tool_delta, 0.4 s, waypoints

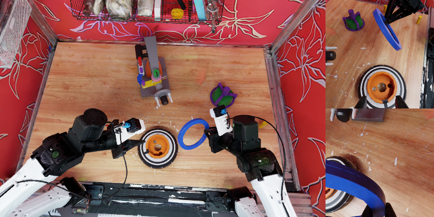R 162 719 204, -42 73 54, 89 23 39, 15. L -77 636 163, 77 59 24, 29 0 -96, 31. Camera 890, -1 93 38, 100 1 0

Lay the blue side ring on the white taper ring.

R554461491515538467485 L527507465471524541501
